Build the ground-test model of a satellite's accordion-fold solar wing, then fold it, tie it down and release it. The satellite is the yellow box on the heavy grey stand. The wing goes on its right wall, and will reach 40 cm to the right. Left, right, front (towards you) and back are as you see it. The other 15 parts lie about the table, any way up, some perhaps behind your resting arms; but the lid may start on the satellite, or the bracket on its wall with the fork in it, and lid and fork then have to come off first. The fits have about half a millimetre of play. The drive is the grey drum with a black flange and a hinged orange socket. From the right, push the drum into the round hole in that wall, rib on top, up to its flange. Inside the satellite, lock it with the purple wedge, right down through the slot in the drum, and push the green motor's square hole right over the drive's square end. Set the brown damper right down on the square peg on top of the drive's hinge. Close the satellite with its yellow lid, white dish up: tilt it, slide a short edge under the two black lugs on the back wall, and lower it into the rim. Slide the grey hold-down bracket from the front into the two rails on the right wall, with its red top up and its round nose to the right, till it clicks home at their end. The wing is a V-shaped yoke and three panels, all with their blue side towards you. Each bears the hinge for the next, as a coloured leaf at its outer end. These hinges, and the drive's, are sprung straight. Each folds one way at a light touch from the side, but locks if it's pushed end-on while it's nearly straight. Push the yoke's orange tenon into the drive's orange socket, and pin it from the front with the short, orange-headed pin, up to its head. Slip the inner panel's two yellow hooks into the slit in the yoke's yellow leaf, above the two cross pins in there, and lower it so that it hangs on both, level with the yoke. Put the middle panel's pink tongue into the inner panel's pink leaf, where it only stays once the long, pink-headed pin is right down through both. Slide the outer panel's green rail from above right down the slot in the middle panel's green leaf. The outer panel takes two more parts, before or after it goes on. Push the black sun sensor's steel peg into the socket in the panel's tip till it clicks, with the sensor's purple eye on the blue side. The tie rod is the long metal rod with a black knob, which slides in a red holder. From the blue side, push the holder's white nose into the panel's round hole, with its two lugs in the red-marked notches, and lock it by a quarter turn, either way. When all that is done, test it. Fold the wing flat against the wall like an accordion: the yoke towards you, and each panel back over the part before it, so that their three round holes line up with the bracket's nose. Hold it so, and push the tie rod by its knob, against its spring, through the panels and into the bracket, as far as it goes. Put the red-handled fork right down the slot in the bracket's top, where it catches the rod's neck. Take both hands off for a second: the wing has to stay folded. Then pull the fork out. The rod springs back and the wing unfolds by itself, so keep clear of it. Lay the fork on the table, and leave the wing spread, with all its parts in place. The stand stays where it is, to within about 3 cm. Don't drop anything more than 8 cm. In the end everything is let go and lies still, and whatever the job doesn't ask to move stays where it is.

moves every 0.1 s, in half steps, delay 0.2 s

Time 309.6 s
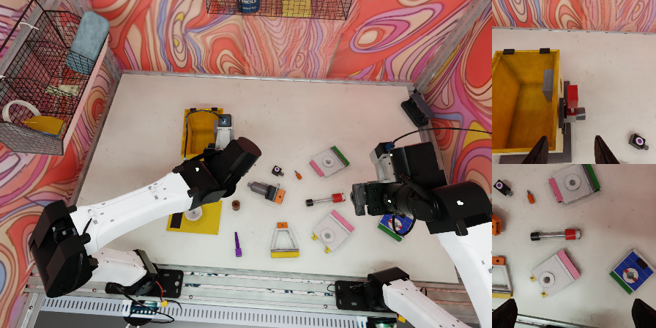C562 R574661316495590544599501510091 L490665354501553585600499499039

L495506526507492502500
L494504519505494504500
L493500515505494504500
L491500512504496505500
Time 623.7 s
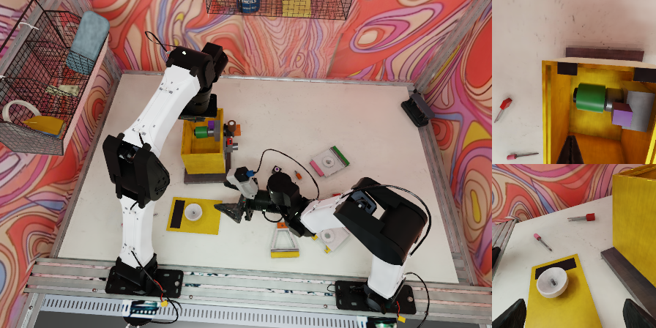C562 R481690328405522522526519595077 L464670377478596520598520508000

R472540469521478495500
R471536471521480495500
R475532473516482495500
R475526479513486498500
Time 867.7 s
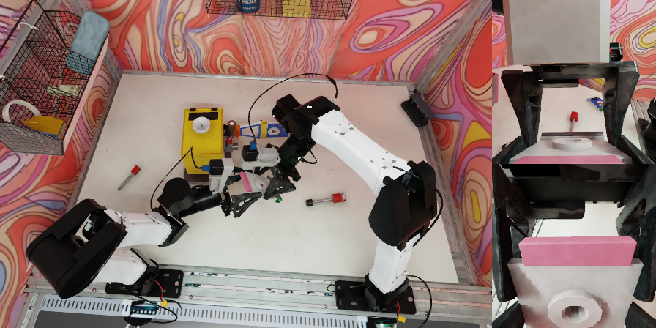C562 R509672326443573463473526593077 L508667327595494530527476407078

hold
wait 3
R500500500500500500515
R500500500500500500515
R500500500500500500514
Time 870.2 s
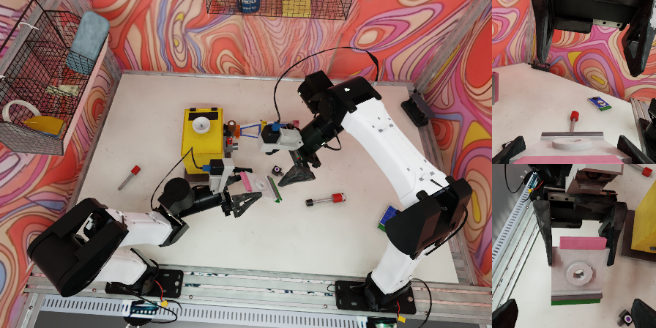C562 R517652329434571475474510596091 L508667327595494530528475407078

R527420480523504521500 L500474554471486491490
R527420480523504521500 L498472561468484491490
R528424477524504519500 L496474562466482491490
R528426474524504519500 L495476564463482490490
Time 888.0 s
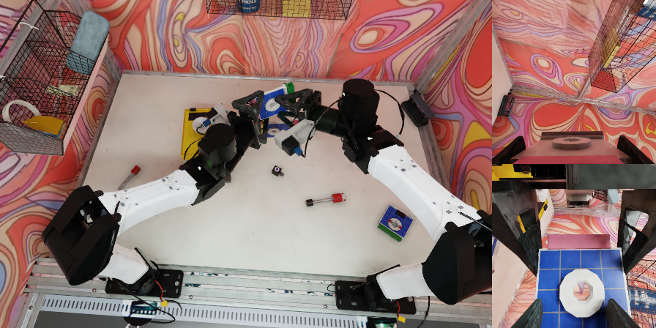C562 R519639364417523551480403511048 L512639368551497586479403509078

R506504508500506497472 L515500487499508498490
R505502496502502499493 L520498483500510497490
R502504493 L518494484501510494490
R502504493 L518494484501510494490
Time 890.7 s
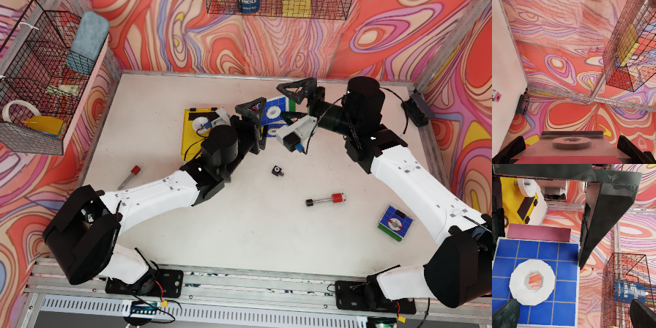C562 R520635365418520553482402509089 L513645367553504584487402513078

R506530501495502494500 L505462494507502482490
R504530502495502494500 L505462494507502482490
R504530502495502494500 L505462494507502482490
R504530502497502492500 L505462494507502482490
R504530502497502492500 L505462494508502484490
R504530502497502492500 L505462494508502484490
R506530501497502492500 L505462494508502484490
R506530501497502492500 L505462494507502482490
R506530501497502492500 L505462494507502482490
R504530502497502492500 L505462494507502482490
R504530502497502492500 L505462494508502484490
R506530501497502492500 L505462494508502484490
R506530501497502492500 L505462494508502484490
R506530501497502492500 L505462494507502482490
R504530502497502492500 L505462494507502482490
R519526496497502492500 L505462494507502482490
R532524489497502492500 L505462494508502484490
R529522486497502492500 L505462494508502484490
R535524484497500492500 L502466496507502485490
R534528485497502492500 L496472501505498486490
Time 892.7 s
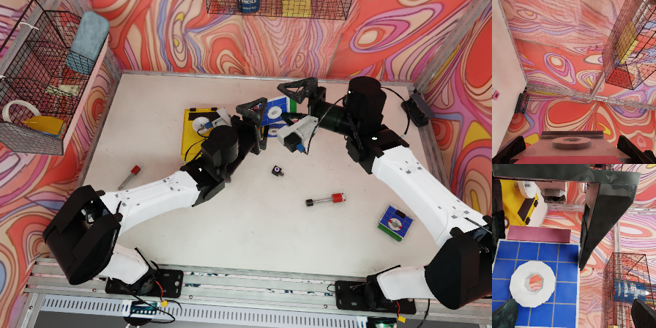C562 R521634364418520553483402510091 L514644366555503584487402512078

R535530487497502492500 L491476504503496488490
R535530487498502491500 L486476508502492489490
R534530489498502491500 L483476510502490489490
R534530489498504491500 L479478515502488489490
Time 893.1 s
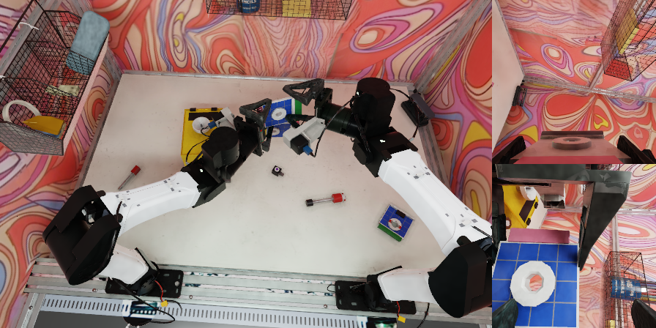C562 R524633362417519552483402510091 L517643364559501581486402512078

R536528491498504491500 L474478519502486489490
R534528492498506491500 L471478521502484489490
R530528497500506490500 L468478524502482489490
R527530500500506490500 L466480525502480489490
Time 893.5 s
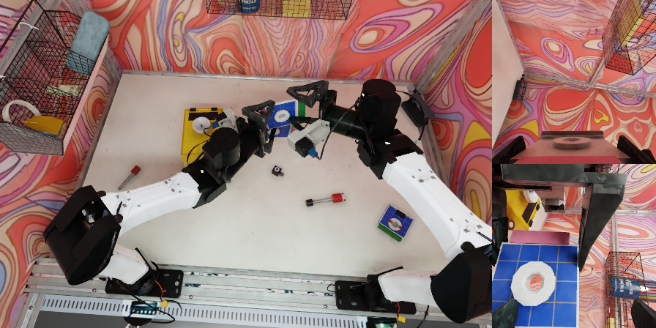C562 R526632360416520551484402511091 L518643363562501579486402512078

R527530503500506490500 L463480527500480490490
R527530503500506490500 L463480527500478490490
R525530504498506491500 L463480527500478490490
R525530504500506490500 L463480527500478490490
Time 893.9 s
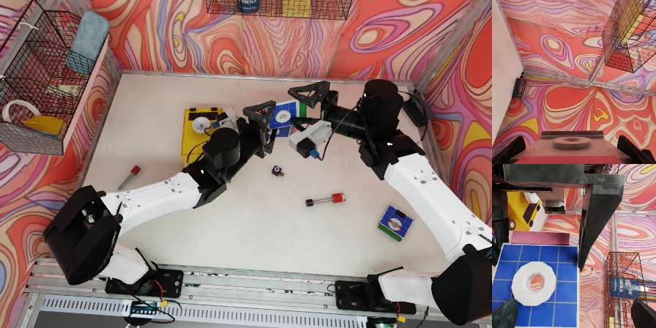C562 R526632359416520551483402511091 L519642362562501578486402512078

R525530504500506490500 L463482527500478490490
R525530504500506490500 L463480527500478490490
R525528504500506493500 L463480527501478492490
R525528504500508493500 L464482529501478492490
R524524505500508493500 L463482527501478492490
R519520506500508493500 L463482527501478492490
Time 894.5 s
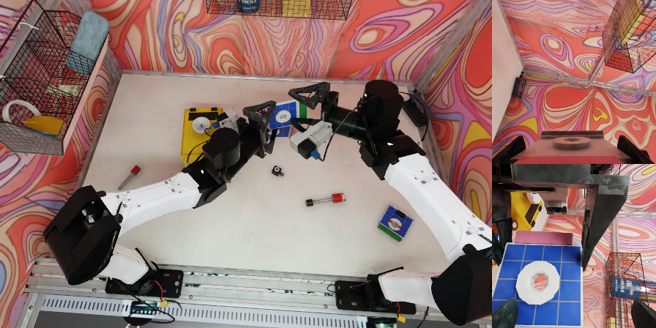C562 R526633359416521550483402511091 L519642362562501578485402513078

R519518506502508493500 L463482527502478493490
R519516506502508493500 L463482527502478493490
R519516506501508494500 L464482529502478493490
R519516506501508494500 L463482527502478493490
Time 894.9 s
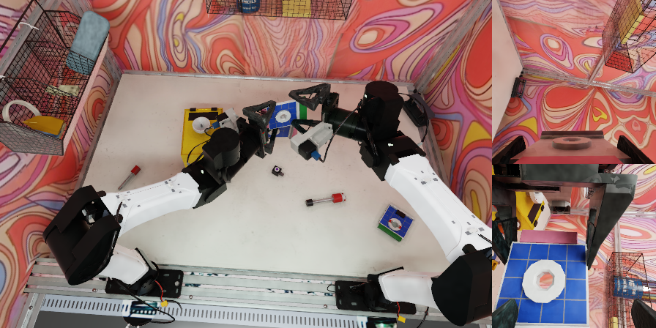C562 R527634359416521550482402511091 L519642362562501578485402513078

R519516506501508494500 L463482527502478493490
R519516506501508494500 L464482529502478493490
R519516506501508494500 L463482527502478493490
R516514505501506494500 L463482527502478493490
R513510508502506496500 L464482529502478493490
R509506508 L464484529502478493490
R508504507 L463484527502478493490
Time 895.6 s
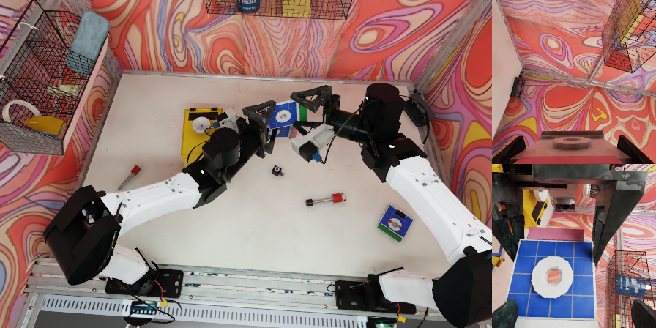C562 R528635358417522551481403512091 L519642362562500578484402513078

R508504507 L463484527502478493490
R508504507 L463484527502478493490
R506502508 L464484529502478493490
R506502508 L464484529502478493490
R506502508 L465486526501480494490
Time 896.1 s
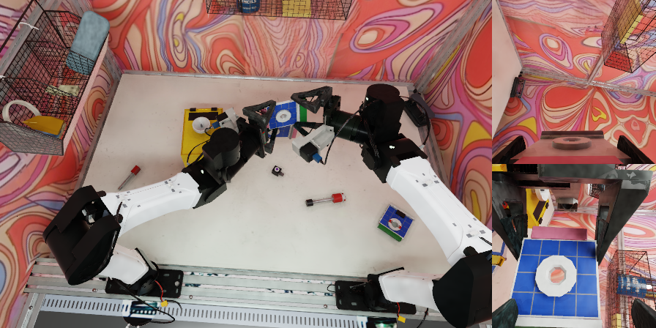C562 R528636358417523552481403512091 L519642362562500578484402513078

R505500506 L466490525499480496490
R505502506 L467492527499482496490
R505502506 L467492527499482496490
R505500506 L466492525499482496490
R505500506 L466492525499482496490
R505500506 L466492525499482496490
R503500508 L466492525499482496490
R505500506 L467492527499482496490
R502500506 L469494523500482497490
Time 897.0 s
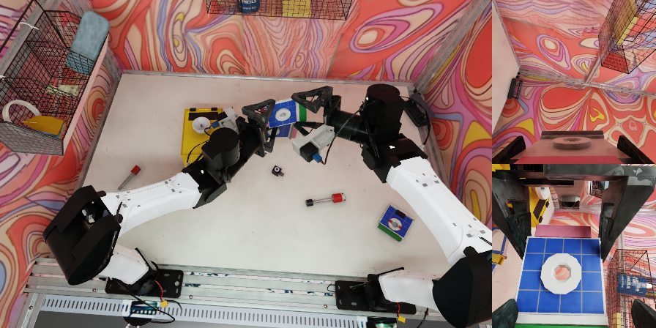C562 R529636359418523552480403512091 L518641363562499579483402512078

R494500499 L476498518499484498490
R477498482498486504500 L477508519497484502490
R469496475496482505500 L478514521495484506490
R468498474495482506500 L478514521495484506490
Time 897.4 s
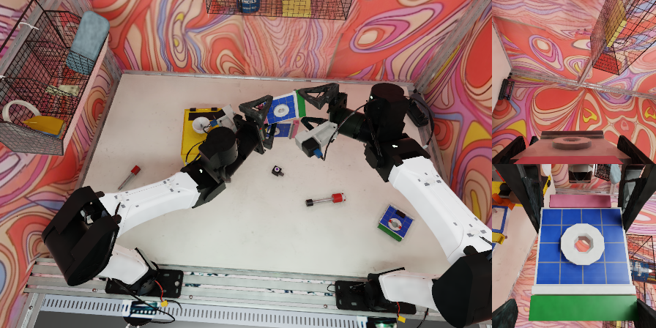C562 R533637363424524560478403511091 L517638363561495579479403510078

R468498474495482506500 L478514521495484506490
R477494465495482506500 L479514518496484505490
R484494457495482506500 L481514514496486505490
R490492453495482506500 L479512513496486505490
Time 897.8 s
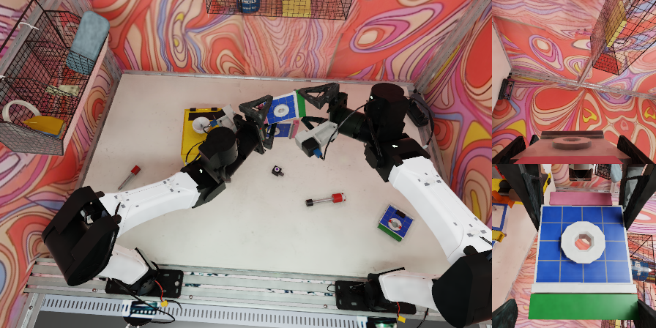C562 R533637363424524561478403511091 L517638363561495579478403510078

R492492452495482506500 L479512513496484505490
R479494458493480508500 L475512516496482505490
R463498463492478506500 L473512520496482505490
R455500466492478506500 L471514521496482505490
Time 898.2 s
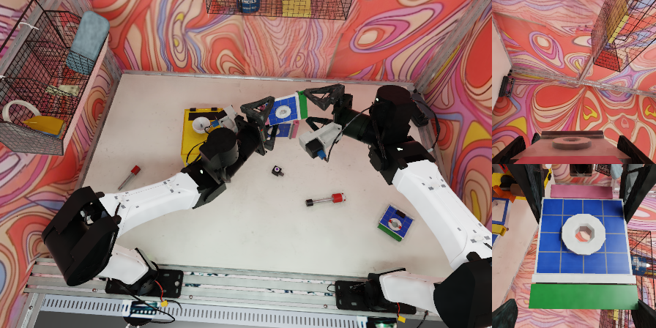C562 R536636362426524563477403510091 L518638362562495578479403510078

R450502470492478506500 L471514521496482505490
R450502472492480506500 L471514521496480505490
R450502472492478506500 L471514521496482505490
R454502472490478507500 L471514521496482505490
R456500470492478509500 L473512520496482505490
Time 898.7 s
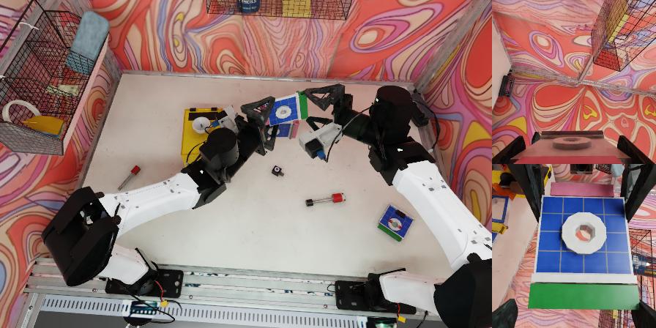C562 R536636362427524564477403510091 L518638362562495578479403510078

R457498469492478509500 L473512520496482505490
R457498469492478509500 L473512520496482505490
R456500468490476507500 L473514520496482505490
R456500468490476507500 L473514520496482505490
R456500468490478507500 L473514520496482505490
R457500469490478507500 L473514520496482505490
R457500469490478507500 L473514520496482505490
R456500468490476507500 L474512519496484505490
R456498468492476509500 L477512517496484505490
R458496466492476509500 L481510514497486502490
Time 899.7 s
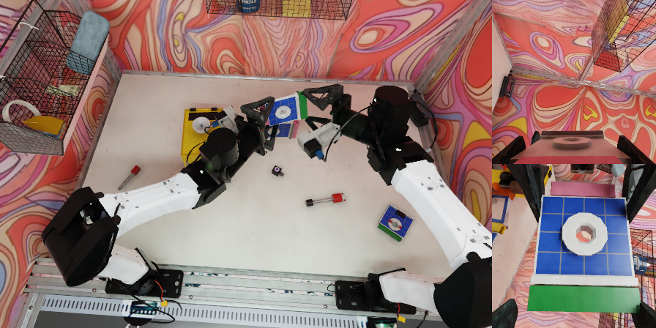C562 R536637363427524564477403510091 L518638362561495579479403510078

R458496466492476509500 L482510513497488502490
R458496466492476509500 L484508512497488502490
R458496466492476509500 L486508511497490502490
R458496466492478509500 L484508512497490502490
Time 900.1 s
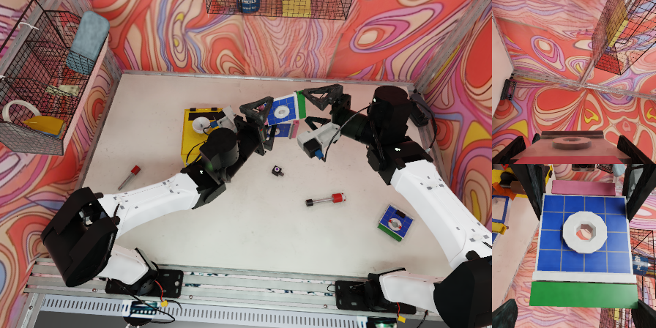C562 R536637363427524564477403510091 L517638362560496580480403510078

R458496466492476509500 L487508512497490502490
R462496468492478509500 L488508511498492501490
R465496469493478508500 L488508511498492501490
R465496469493478508500 L488508511498492501490
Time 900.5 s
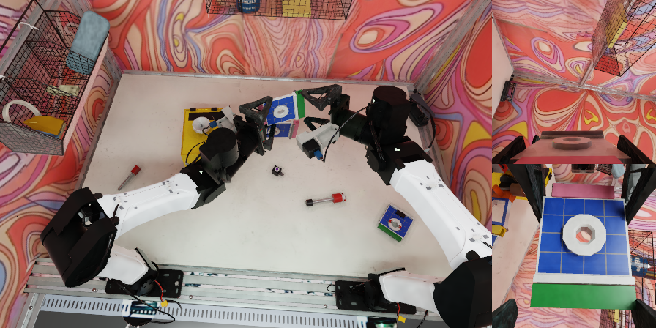C562 R535637363426524563477403510091 L517638363559496580480403510078

R465496469493478508500 L488508511498492501490
R465496469493478508500 L490508510498492501490
R465496469493478508500 L488508511498492501490
R470496473493482508500 L492508509498494501490
R477496479494486505500 L493510508
R488496487497490502500 L495510506
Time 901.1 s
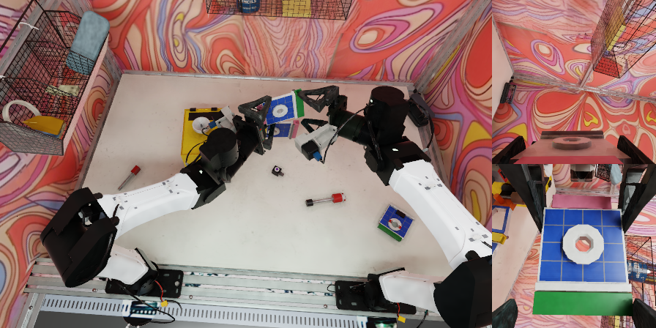C562 R533637361423524560478403510091 L516638363558496581480403510078

R493494490500494503500 L495510506
R495488494 L495512506
R496486495 L496514505495498504490
R496486495 L496514505495498504490
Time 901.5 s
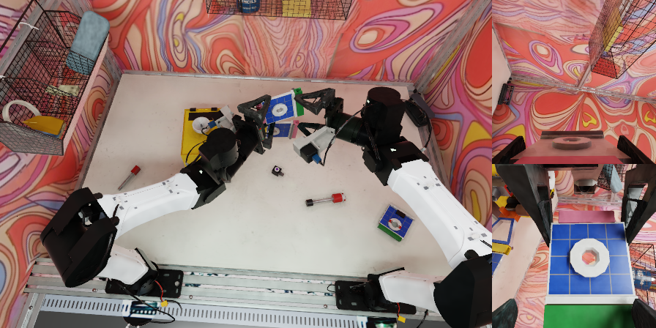C562 R531638359421525556478403513091 L516638363557495582479403509078

R496486495 L496516505495498504490
R496486495 L498516507496498505490
R496486495 L498518507496498505490
R496486495 L498518507496498505490
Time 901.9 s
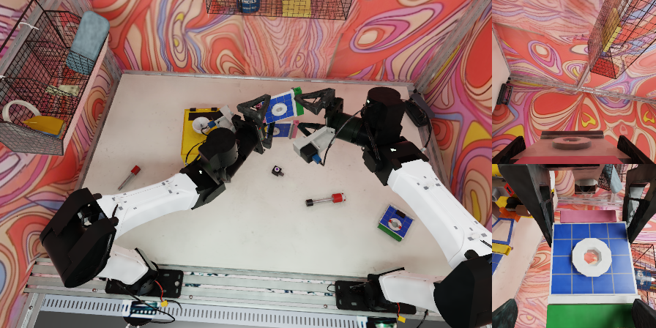C562 R531638359421525556478403513091 L516637363557495582478403509078

R498488497 L498518507496498505490
R499488498 L498518507496498505490
R499488498 L498518507496498505490
R499488498 L498518507496498505490
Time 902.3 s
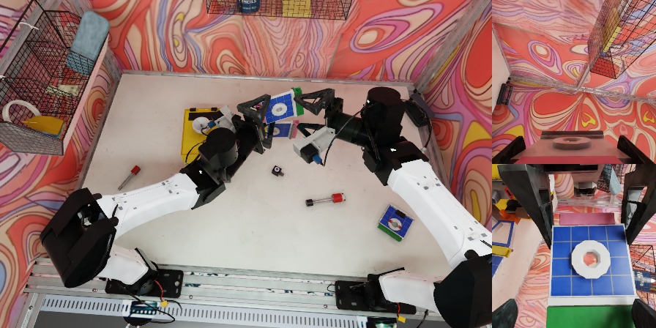C562 R531638359420525555479403513091 L516637363557495582478403509078

R500488500 L498516507496498505490
R499488498 L499516506496498505490
R500488500 L502516503496498505490
R500490500 L501516502
R500490500 L501516502
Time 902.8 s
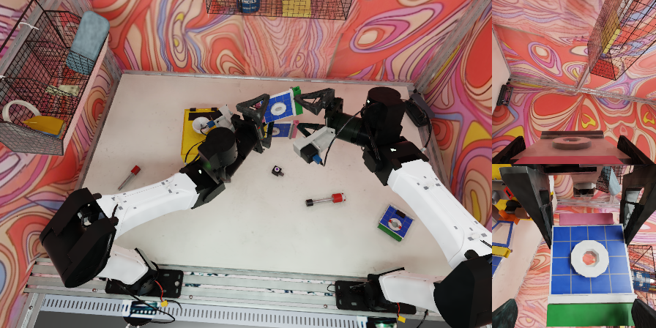C562 R530638359420525555479403513091 L515637364557495582478403509078

R500490500 L504516502
R500490500 L504516502
R500490500 L504516502
R500490500 L504516502
R500492500 L504516502
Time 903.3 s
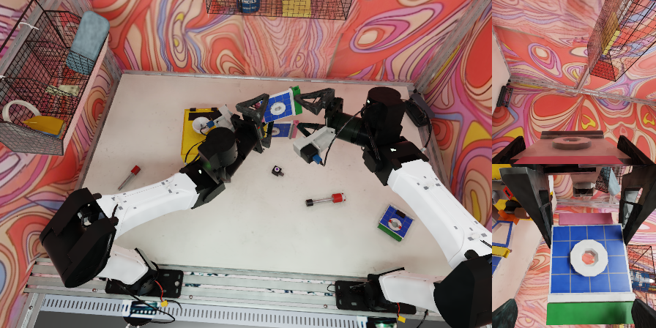C562 R530637359420524555479403512091 L515637364556495583478403509078

R500492500 L503514500
R499492498 L503512500
R499494498 L503510500
R500494500 L503510500
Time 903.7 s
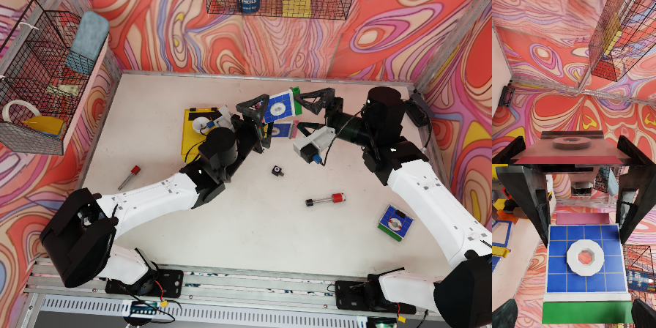C562 R530637359420524555479403512091 L515638364556496583479403509078

R502494499 L503508500
R502494499 L503508500
R502494499 L503508500
R502494499 L503508500
R502494499 L503508500
R502494499 L503506500
R502494499 L503504500
R502494499
